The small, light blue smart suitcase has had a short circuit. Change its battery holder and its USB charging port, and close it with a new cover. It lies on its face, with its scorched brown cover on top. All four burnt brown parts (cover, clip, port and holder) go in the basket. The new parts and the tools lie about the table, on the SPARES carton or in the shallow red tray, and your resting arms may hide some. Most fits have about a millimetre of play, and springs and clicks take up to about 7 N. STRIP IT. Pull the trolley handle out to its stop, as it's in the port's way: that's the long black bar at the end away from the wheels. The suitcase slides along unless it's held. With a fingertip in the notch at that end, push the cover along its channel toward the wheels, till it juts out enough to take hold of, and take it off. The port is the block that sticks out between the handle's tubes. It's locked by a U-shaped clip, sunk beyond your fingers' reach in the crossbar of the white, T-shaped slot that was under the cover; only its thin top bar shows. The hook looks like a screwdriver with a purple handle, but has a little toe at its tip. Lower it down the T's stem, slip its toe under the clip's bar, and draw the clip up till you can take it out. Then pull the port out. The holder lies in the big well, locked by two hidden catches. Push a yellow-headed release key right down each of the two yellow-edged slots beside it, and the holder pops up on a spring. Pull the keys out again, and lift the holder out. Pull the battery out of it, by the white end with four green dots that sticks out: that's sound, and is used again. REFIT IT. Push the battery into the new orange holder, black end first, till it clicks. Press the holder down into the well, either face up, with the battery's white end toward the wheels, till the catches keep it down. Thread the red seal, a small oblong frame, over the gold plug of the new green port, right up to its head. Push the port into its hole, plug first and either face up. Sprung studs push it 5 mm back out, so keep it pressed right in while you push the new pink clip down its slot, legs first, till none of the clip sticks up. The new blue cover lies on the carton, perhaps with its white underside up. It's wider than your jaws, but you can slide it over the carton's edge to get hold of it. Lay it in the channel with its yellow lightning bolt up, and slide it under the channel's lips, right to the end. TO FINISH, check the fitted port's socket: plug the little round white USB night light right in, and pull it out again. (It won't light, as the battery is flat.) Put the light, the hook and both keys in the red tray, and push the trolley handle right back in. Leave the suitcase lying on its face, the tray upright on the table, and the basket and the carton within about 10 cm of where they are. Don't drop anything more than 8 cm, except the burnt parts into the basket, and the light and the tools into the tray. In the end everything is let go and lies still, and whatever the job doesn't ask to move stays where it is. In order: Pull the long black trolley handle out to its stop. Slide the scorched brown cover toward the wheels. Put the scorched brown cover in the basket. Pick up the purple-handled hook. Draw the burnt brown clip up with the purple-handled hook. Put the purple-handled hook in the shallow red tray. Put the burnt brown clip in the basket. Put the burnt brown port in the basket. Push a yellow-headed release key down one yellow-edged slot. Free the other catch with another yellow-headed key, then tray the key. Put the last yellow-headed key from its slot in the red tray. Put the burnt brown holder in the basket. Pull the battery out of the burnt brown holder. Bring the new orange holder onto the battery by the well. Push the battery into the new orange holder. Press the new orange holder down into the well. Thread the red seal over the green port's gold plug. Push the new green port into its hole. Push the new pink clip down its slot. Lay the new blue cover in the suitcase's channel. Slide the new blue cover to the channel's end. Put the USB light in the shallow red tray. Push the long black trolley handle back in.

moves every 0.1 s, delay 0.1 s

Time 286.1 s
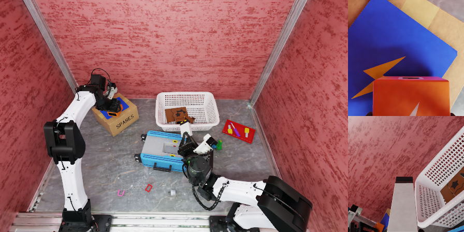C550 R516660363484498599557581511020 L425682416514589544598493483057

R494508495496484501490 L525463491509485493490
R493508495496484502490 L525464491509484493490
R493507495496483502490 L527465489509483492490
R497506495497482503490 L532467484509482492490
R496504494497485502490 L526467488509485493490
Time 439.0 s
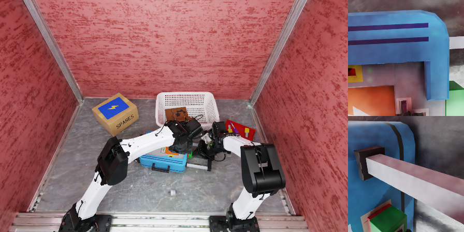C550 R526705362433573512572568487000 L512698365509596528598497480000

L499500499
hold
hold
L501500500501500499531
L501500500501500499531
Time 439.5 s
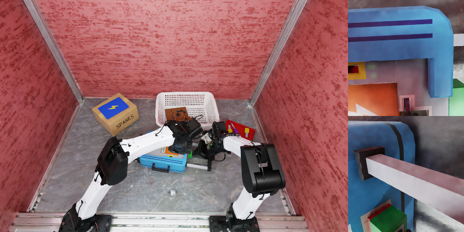C550 R526705362433573512572568487000 L511698364509596527598497479009

L501500501501500500522
L501499502
L502499502
L502499502
L501492500
L500485498
L499475496503499499500
L500465496505499498500
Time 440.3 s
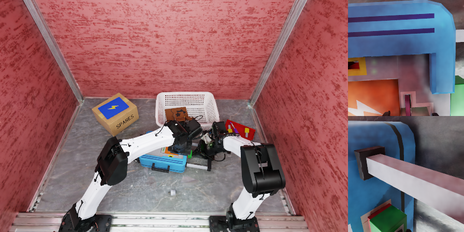C550 R526705362433573512572568487000 L510697363506596526598499479031

L501461500507499496500
L504459504510499494500
L508464506510499493500
L509472506508499494500
L509480505506499495500
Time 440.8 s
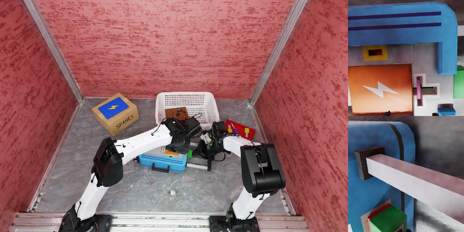C550 R526705362433573512572568487000 L507691362505595530598501480031

L509483505505499495500
L510483505505499494500
L510484505505499494500
L510485504505499494500
L508486504504500495500
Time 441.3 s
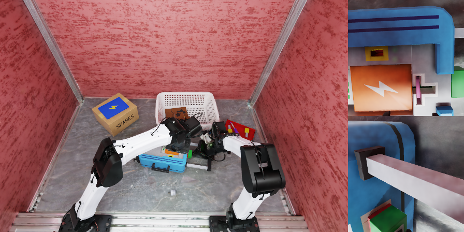C550 R526705362433573512572568487000 L508689363506595531598501480031

L506489504503500496500
L504493503502500497500
L501499502
L499503500
L498504499
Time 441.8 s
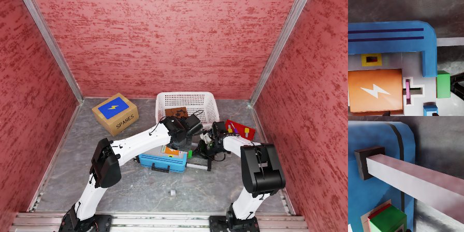C550 R526705362433573512572568487000 L510685364510593535598497480031

L498504499
L497504499
L497504499
L498504499
L499502499
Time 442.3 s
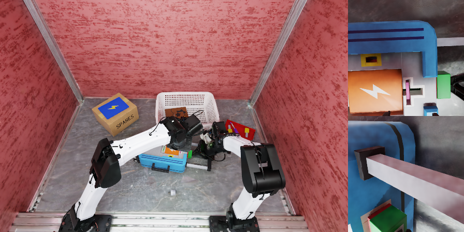C550 R526705362433573512572568487000 L510686363510594534598497480031

hold
hold
L500504500496499502500
L500507500492499503500
L501513500487498504500
L500527498481497507500
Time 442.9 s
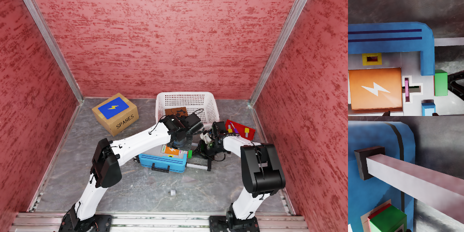C550 R526705362433573512572568487000 L512682364512594533598495480031

L495539497481497508500
L492540494483497508500
L491534491487498507500
L496526493490499505500
L499523496493499503500
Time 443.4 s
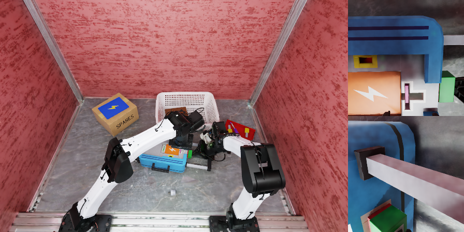C550 R526705362433573512572568487000 L511690364505598521599498483031

L499523498494499503500
L498525499494499503500
L498528500494499503500
L498528500494499503500
L498527499495499503500
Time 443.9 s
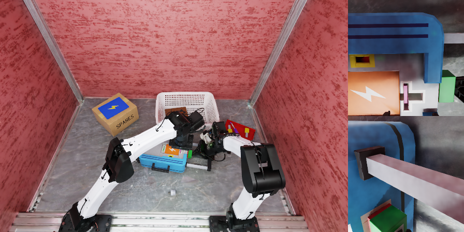C550 R526705362433573512572568487000 L511691364505598520599498483031

L499524499495499503500
L499522499495499503500
L500519499496500502500
L500519499496499502500
L500516499496499502500
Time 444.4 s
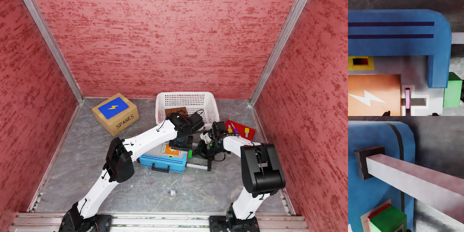C550 R526705362433573512572568487000 L511694364504598518599499483031

L499512500497499501500
L499505500
L500498500
L500497500500500500469
L500497500501500500469
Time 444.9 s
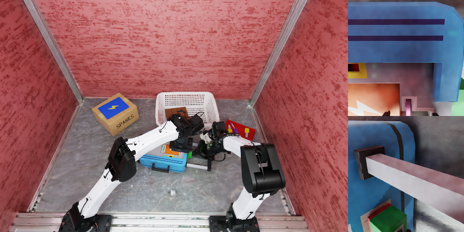C550 R526705362433573512572568487000 L511698364503599515599499484013

L499498500501500500488
hold
L499498500
L499498500
L499498500
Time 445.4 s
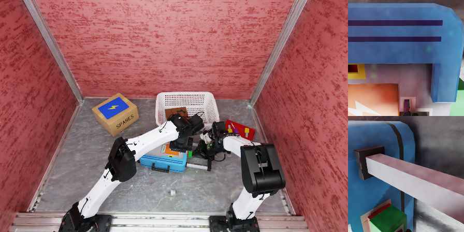C550 R526705362433573512572568487000 L511698364503599515599499484000

L499498500
L499498500
L499498500
L499498500
L499498500
L499498500
L499498500
L499498500
L500498500
hold
L501498500
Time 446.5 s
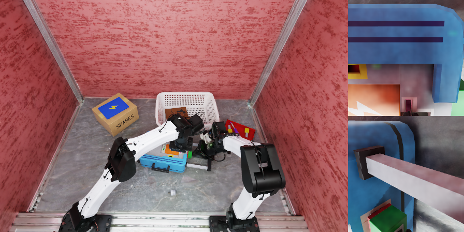C550 R526705362433573512572568487000 L510698364503599516599500484000

L501498500
L501498499
L502498499
L501498499
L501498499
L501498500
L501498500
L501498500
L501498499
L501499499
L501499500
L501499500
hold
L501499500500500500531
L501499500500500500531
L501499500500500500521
hold
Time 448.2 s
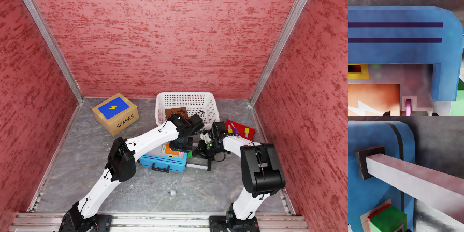C550 R526705362433573512572568487000 L511697365503599516599499484031

hold
hold
L500491498
L499481496
L498479494505500499500
L495486491508500501500
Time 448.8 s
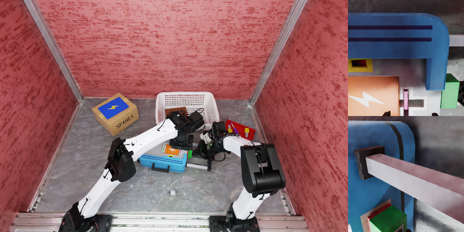C550 R526705362433573512572568487000 L511690365506598518599497485031

L494496491509500502500
L502493497513500499500
L504495505511499497500
L503498508509498498500
L503500509506498499500
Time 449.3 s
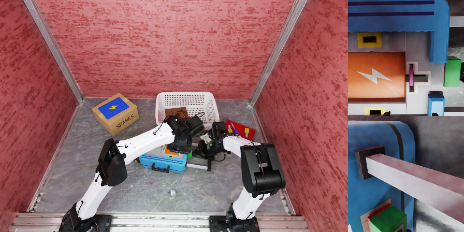C550 R526705362433573512572568487000 L509689360505597525599499483031

L502501507505499500500
L500502506504499500500
L500502505503499500500
L499501504
L500498503
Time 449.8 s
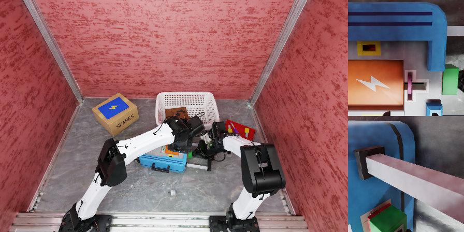C550 R526705362433573512572568487000 L510689362505596528599500484031

L500498502
L499499500
hold
hold
hold
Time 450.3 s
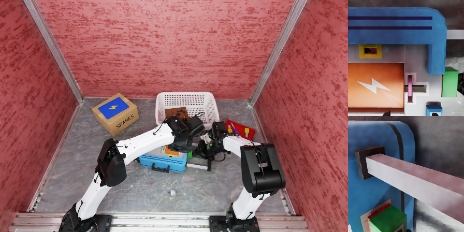C550 R526705362433573512572568487000 L510689362505596529599499485031

hold
hold
L501508502
L501513504
L502516504
L503516504
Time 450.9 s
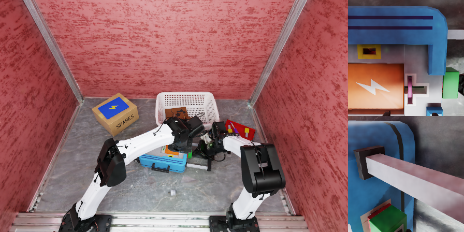C550 R526705361433573512572568487000 L510691362505596529599500485031

L503515505
L502513504
L501513504
L501515505
L501516505
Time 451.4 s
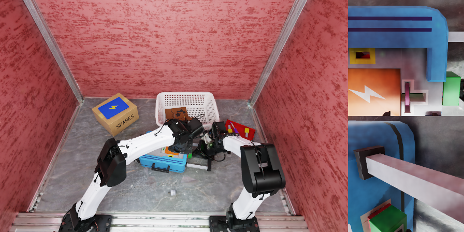C550 R526705361433573512572568487000 L511693363506595530599498485031

L500517505
L499517504
L499516503
L499514503
L499514503498500503500
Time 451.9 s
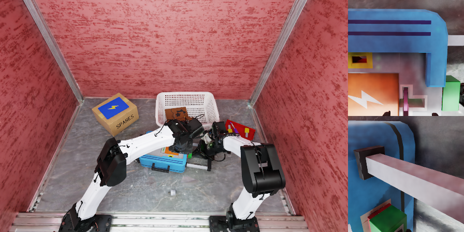C550 R526705361433573512572568487000 L511694364507595530599498485031

L498514502498500503500
L498514502498500503500
L498513502498500503500
L499512502
L500507501
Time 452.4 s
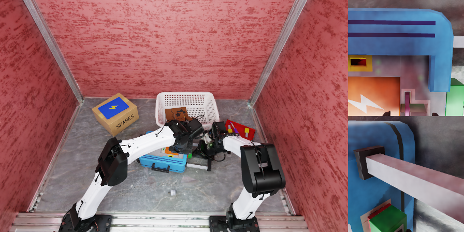C550 R526705361433573512572568487000 L510697364505596529599500485031

hold
hold
hold
hold
L500500499500500500470
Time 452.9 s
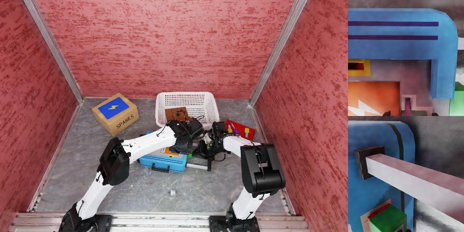C550 R526705361433573512572568487000 L511697364505596529599500485031

L500500499500500500470
L500500499500500500487
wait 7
R503500500 L496489502501498499500
R506500499 L492478506502496499500
R507501499 L482473515504491497500
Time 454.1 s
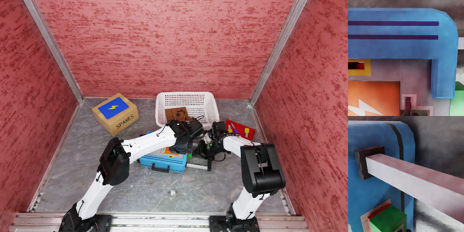C550 R526705361433573512572568487000 L510697364504596528599500485000

R508501498 L474469526507486494500
R507502498 L472471527508485493500
R506502498 L470470530510483492500
R504502497 L473469532512482491500
R503502497 L478473528511484491500
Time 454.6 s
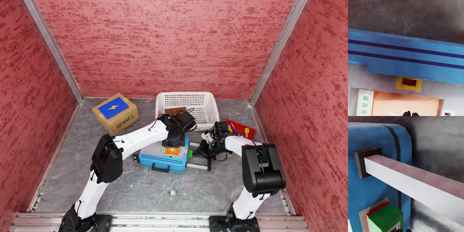C550 R527705362432572512571569488000 L499692372501594533600498502000

R502502498 L475473531511483491500
R503502498 L473473533512482490500
R502502498 L476474529512484491500
R502502499 L474473531512483491500
R501502499 L474472533513483491500
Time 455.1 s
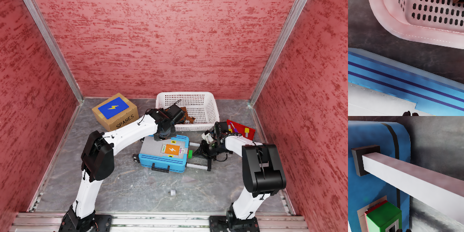C550 R528705361432572512571569488000 L489689383499591541597491521000

R501502499 L477474529512484491500
L473474530513483491500
L471472532513482491500
L475473529512484491500
L473472531513483491500
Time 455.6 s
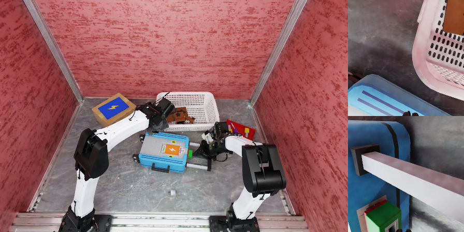C550 R528705361432572512571569488000 L478686393496587549590483539000

L471471532514482491500
L475473527513484492500
L472472530513483492500
L470471531514482492500
L473472528513484492500
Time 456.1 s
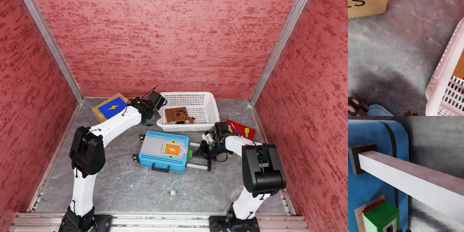C550 R528705361432573511572569488000 L467683403491583555580474554000

L472470531514483492500
L471469533514482491500
L476470531514484492500
L473473534514483492500
L471479534513482493500
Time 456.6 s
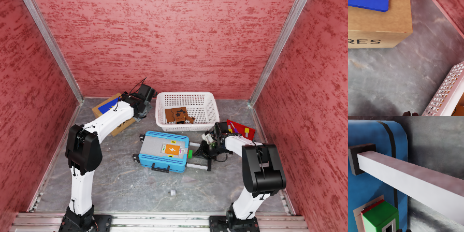C550 R528705361432573511572569488000 L456677412485578561565462565000

L475484531511484494500
L472486532511483494500
L471486533511482493500
L474486530510484494500
L471485531511483494500
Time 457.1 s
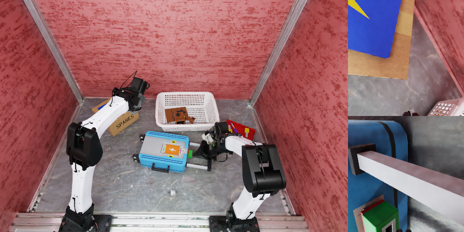C550 R528705361432573511572569488000 L446673423478573565548450572000

L470486530510482494500
L472488527509484495500
L473490524508485495500
L475492518506486496500
L479492516505488497500
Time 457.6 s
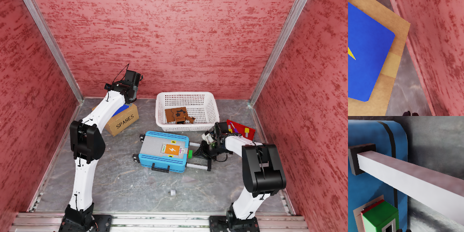C550 R528705361432573511572569488000 L436669433470568567531440574000

L482494513505490497500
L484496509503492498500
L486498507502493499500
L488496508503493499500
L488497507503493499500
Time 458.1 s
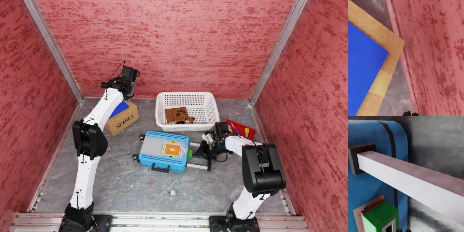C550 R528705361432573511572569488000 L432668438466566567523437574000

L488498507502494499500
L487498507502494499500
L488498506502495499500
L490499503501496500500
L493499502501497500500
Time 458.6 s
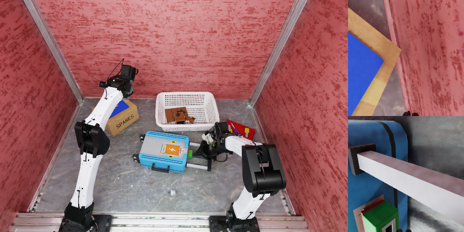C550 R528705361432573511572569488000 L429667439464566566518435574000

L495499502501497500500
L495499502
L495499502
L495500502
L496500502
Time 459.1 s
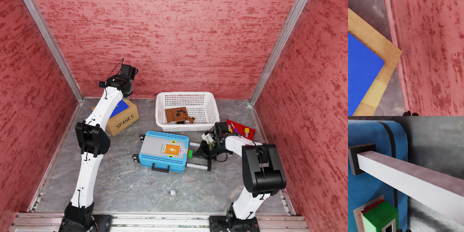C550 R528705361432573511572569488000 L429667440464566566517435574000

L497499502
L498499501
hold
hold
hold
